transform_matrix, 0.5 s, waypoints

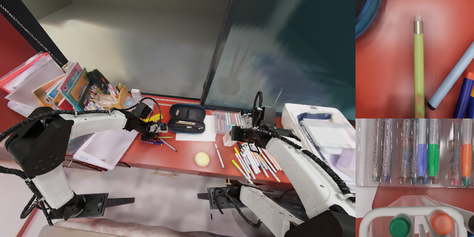R 266 -387 107, 47 -3 -88, -14 -99 -4, 47. L 306 23 14, -2 -50 -86, -100 3 0, 20. Camera 17 -62 637, 55 -6 -83, -5 -100 4
right matrix: 0.873 -0.137 0.469 0.266 -0.137 -0.990 -0.033 -0.387 0.469 -0.035 -0.883 0.107; gripper: 0.047
left matrix: -0.020 -1.000 -0.016 0.306 -0.864 0.026 -0.503 0.023 0.504 0.004 -0.864 0.014; gripper: 0.020

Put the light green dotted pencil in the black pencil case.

right matrix: 0.864 -0.146 0.482 0.267 -0.126 -0.989 -0.073 -0.393 0.488 0.002 -0.873 0.103; gripper: 0.037
left matrix: -0.014 -1.000 -0.024 0.303 -0.871 0.023 -0.491 0.024 0.492 0.014 -0.871 0.009
